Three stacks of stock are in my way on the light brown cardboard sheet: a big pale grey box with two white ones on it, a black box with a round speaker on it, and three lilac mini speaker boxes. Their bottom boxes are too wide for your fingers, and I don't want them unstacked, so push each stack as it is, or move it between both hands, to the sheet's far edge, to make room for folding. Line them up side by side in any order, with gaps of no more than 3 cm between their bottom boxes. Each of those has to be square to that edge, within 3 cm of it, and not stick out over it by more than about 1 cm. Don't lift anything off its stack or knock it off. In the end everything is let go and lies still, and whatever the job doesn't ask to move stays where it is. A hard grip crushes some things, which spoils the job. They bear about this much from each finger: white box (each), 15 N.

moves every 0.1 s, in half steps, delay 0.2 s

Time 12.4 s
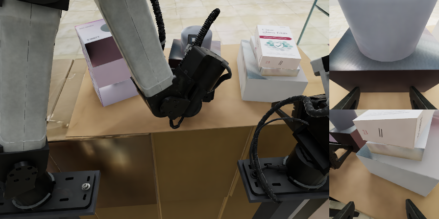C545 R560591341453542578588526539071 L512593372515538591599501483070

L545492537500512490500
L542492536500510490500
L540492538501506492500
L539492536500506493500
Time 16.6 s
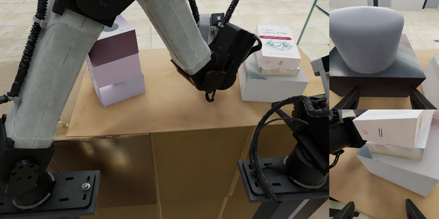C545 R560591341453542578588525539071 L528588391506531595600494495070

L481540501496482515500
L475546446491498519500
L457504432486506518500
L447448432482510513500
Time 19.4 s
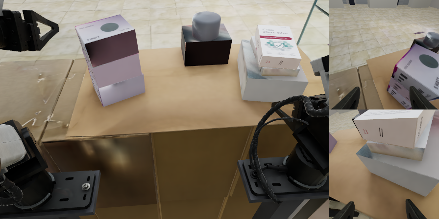C545 R560591341453542578588525539071 L432555363541533585591490460070

L534612499525536524500
L540608500523534528500
L547600500515532534500
L549600496506528535500
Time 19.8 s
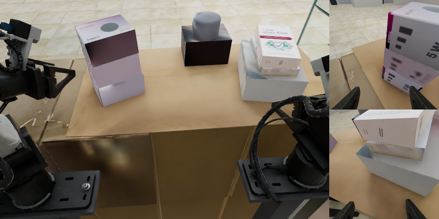C545 R560591341453542578588525539071 L436579360554532578583492445070

L529564499507516530500
L505536504508508521500
L492514506508502514500
L494510502503502508500
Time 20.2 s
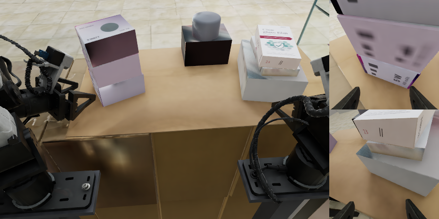C545 R560591341453542578588525539071 L444592359561538570575503433070

L499512498
L501514494
L499512496
L500508497
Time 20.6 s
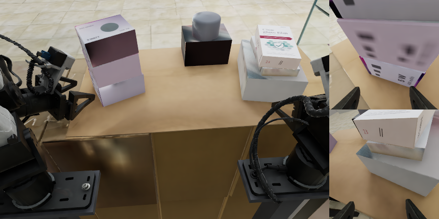C545 R560591341453542578588525539071 L444593360559538571574509433070

L499504498
hold
hold
hold
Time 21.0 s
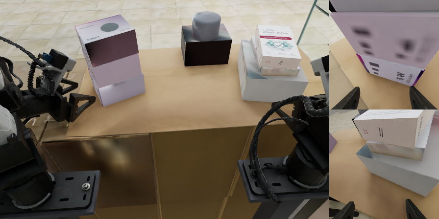C545 R560591341453542578588525539071 L444594359560539570573509433070

hold
hold
hold
hold
hold
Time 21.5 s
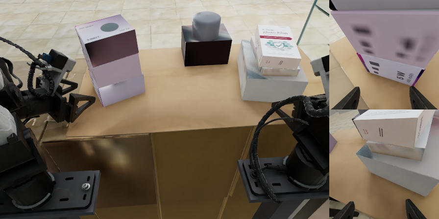C545 R560591341453542578588525539071 L444594359559539570574509433070

hold
hold
R512504509501504502500 L503494518501494494486
R521508519501510502500 L506490535500490490486
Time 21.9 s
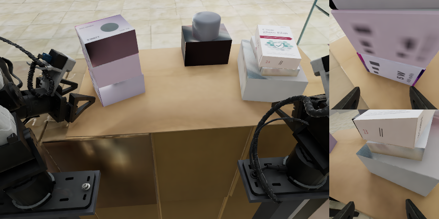C545 R560591341453542578588525539071 L444594359560539570574508433070

R525506527500510500500 L520490530501494487492
R521502532503508500500 L533488518502502489500
R518498531506508498500 L527488510505502494500
R514498529508508497500 L524492505
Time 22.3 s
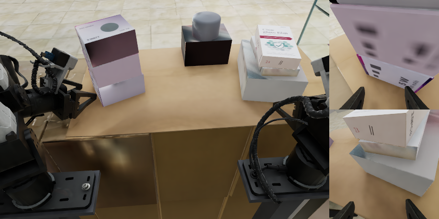C545 R562592343455544578589525538071 L445595362561539570575502434057

R509498523511504494500 L525492507504500499500
R505496516513500491500 L526490505
R509496516511502492500 L526490505
R513498518510504493500 L525492504
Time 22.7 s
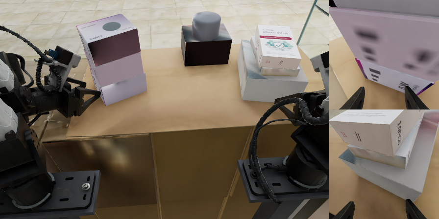C545 R565593347458544579591520537071 L448595363561537570575500434056

R517498520510504493500 L525492504
R520496520510506493500 L525492504
R521496522511506492500 L525492504503498500500
R521496522511506492500 L526492505
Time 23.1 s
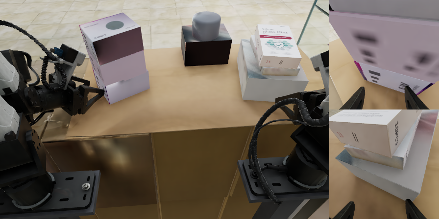C545 R566593348459545580591519536071 L450594364561538570575500434056

R524496522511504492500 L525492504
R524496522511504492500 L524492505
R523496521510504490500 L522490506
R523496521510504490500 L523490508506498501500
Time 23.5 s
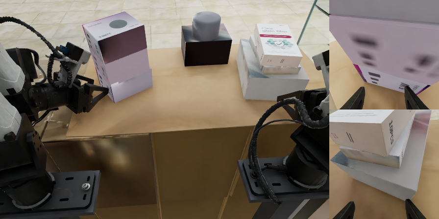C545 R567593349461545581592519534071 L452594365560539570576500435056

R523496521510504490500 L523488508506498501500
R523496521512504489500 L522488509507496500500
R524496522512504489500 L522488509507496500500
R518496521510504490500 L520488510507496500500
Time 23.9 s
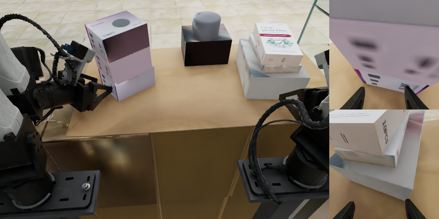C545 R570593351464544582593517532071 L454594367560539570576500435056

R513496521508504494500 L520486510507496500500
R511496519509504496500 L518486511507496500500
R513496521509504496500 L518486511507496500500
R513496521509504496500 L519486513507496500500
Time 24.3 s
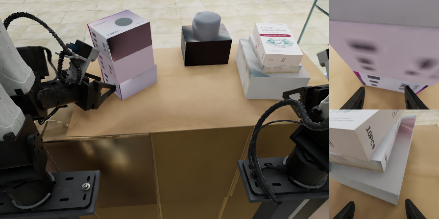C545 R573593353467544584595513530071 L456594368559539571577500436056

R510496520509504496500 L519484513507496500500
R510498520509504496500 L519484516507496500500
R509498518509504496500 L519482516509496498500
R511498519506504495500 L520482517509496498500
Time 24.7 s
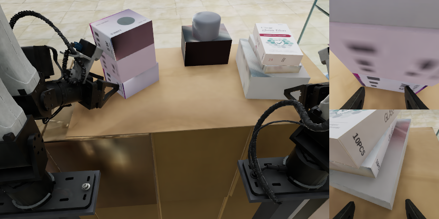C545 R575593356470543585595512528071 L458594369558539571578500437056

R511500519506504495500 L521480519510494500500
R511502519506504495500 L521480519510494500500
R513502521505506494500 L520480520509494498500
R515500524506506491500 L520480520510494497500
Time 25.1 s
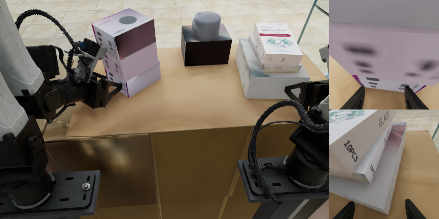C545 R575593358472541587596511526071 L461594369557540572579500438056

R516500525506506488500 L520480520510494497500
R516500525506506488500 L523478521510494497500
R516498525506506488500 L523478521510492497500
R519498526505506486500 L523478521510492497500
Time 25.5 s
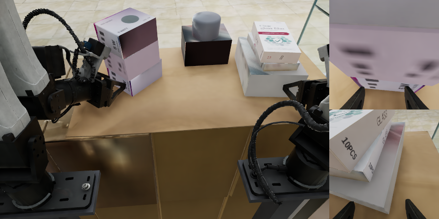C545 R575593360473540588596512525071 L462595370555540573580500440056

R516500525505506486500 L521478522510492497500
R516500525505506486500 L521476522510494497500
R512500523505506486500 L521476522511494494500
R509500523503504488500 L522476523511494494500
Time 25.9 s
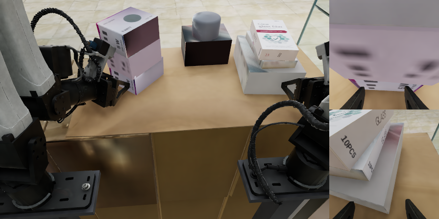C545 R575593362473539588596512524071 L465595371553541574581500442056

R507500522503504488500 L522474523511494494500
R505500524503502488500 L524472522512492496500
R504502522503504490500 L525472521512492496500
R503502520503504490500 L525472521512492496500
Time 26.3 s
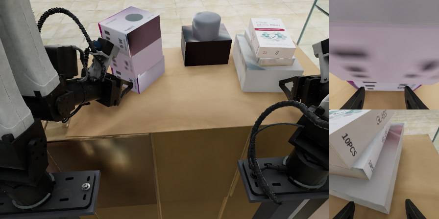C545 R575594365473539588596511525071 L467596371552541575582499443056

R514502502500506490500 L509484498508498497500
R525500487500508490500 L492496479503502498500
R525500484500508490500 L491494477
R517498490503504490500 L495492479
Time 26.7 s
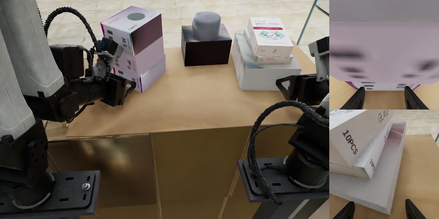C545 R574594366473539588596511525071 L468596372550542576584499445056

R506496498503498490500 L503484490508504497500
R506496501504498492500 L505482494509504498500
R507494502504498492500 L504482495509502498500
R508492504506500491500 L504482495509502498500
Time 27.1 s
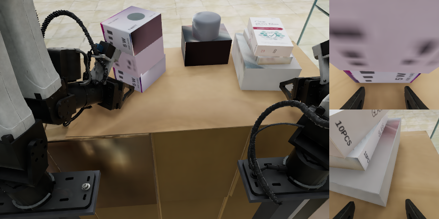C545 R575595364475541588597511522071 L467597369551544574583497445056

R508492504505500494500 L503482498509502498500
R508492504505500494500 L503480500509502498500
R506492505505500494500 L504480505509502498500
R505492504505500494500 L502484503507502500500
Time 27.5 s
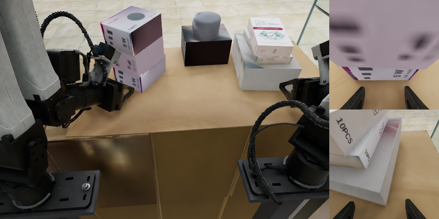C545 R576595364476541588597510522071 L467597368551543574583497444056

R504494505 L502488503507500500500
R501496502 L501494502
hold
L500504500
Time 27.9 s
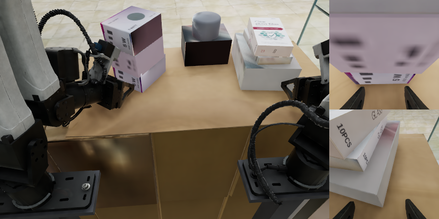C545 R577594364477540589597506522071 L467595369552540575583499444056

R496502498 L499508498
R496502498 L497508500
R496502498 L497508500
R496502498 L497508500
R496502498 L499508498
R496502498 L497508500
R496502498 L497506500
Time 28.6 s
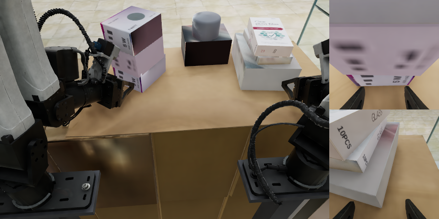C545 R577594364478540589597505522071 L468594369552539576583499444056

R496502498 L497504500
hold
hold
hold
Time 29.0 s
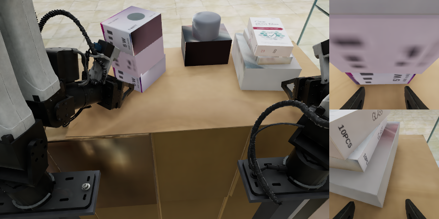C545 R577594364477540589597506522071 L467595369552540575583499444056

hold
R491502477494496505500 L500498507504500495500
R482502456489494506500 L501494512507502490500
R454502452483490510500 L510494520507502490500
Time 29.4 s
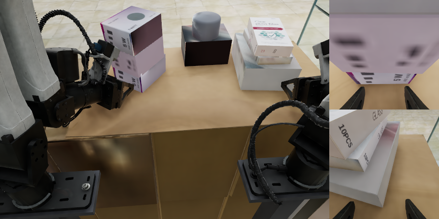C545 R577594364477540589597506522071 L467595369551540576583499444056

R422508458479484515500 L518482531509502488500
R414512474479482518500 L528462539516504488500
R414520481478486521500 L531456539519506489500
R452522498480496517500 L527466530513502491500
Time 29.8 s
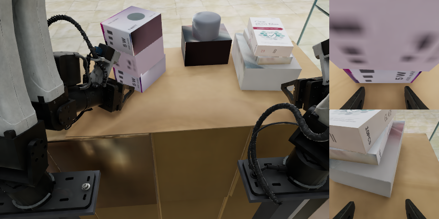C545 R572592359475542587597506525071 L467597370552539576583498445056

R488518514484506509500 L523472528511496492500
R510516520490510503500 L527472530511494492500
R517514520492510496500 L530472530511494492500
R520510520494512495500 L530474530508494491500
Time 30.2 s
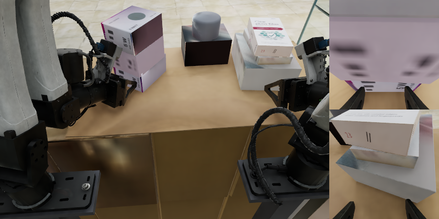C545 R563593359466545583594513531071 L469596372551536578584499446056

R520508520494514495500 L530474530508496491500
R519506523494514495500 L529476529508496491500
R521508525495514496500 L529476529508494491500
R521508525495516496500 L530478527508494491500
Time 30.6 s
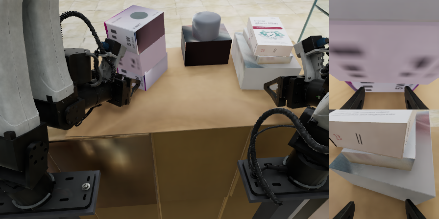C545 R564593361468546583595514528071 L471595373548536580586499449056

R521508525495516496500 L531478529508494491500
R521504525496516495500 L531478529507494492500
R521504525496516495500 L531478529507494492500
R519504526496516495500 L531480529507494492500
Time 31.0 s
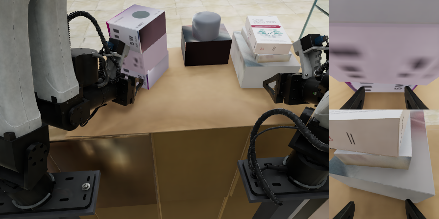C545 R565594364472548583596516523071 L473595374544535583588499453056

R520502527498516494500 L530480527507494492500
R520502527498516494500 L530482527507494492500
R520500527499516496500 L530482527506494491500
R519498529499516496500 L531482529506494491500
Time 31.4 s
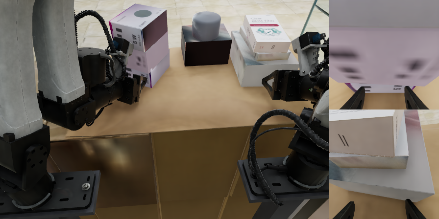C545 R565594367475549584597516520071 L475595375541534584590500456056

R520498530501518494500 L533484528504494492500
R520498530501518494500 L533484528504492492500
R521496532502518493500 L532486526504492492500
R521494532504518495500 L531486525504492492500
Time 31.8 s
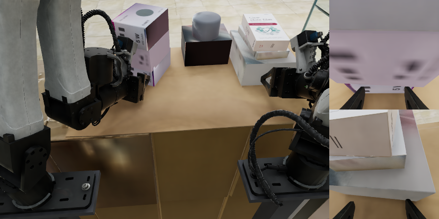C545 R565595369478550584597517515071 L477594376538534586592500460056

R519492533505518494500 L531488525504494492500
R519492533505516494500 L531488525502494493500
R518490534505516494500 L532488526502494493500
R515490534508514494500 L532490526502492493500
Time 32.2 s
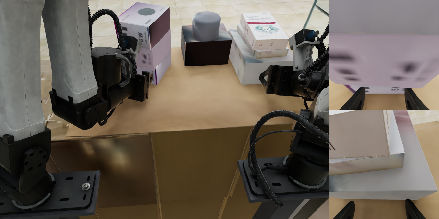C545 R565595371483550585598517510071 L479594377534533588593500464056

R513488535508512494500 L532490526502492493500
R512488536510510493500 L531490525502492493500
R512486536510508493500 L531492525502492493500
R515486517510506493500 L531492525501492494500
